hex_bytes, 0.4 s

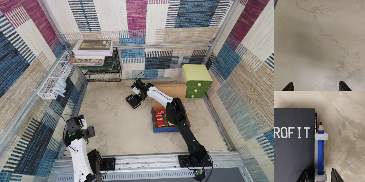R -6 834 584, -24 93 29, 77 0 64, 35. L -351 778 276, -15 89 43, 94 0 33, 61. Camera 883, -2 78 63, 100 3 0

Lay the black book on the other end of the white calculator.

7F47F87FB7F67F77FCA2D8008008008008008005B7
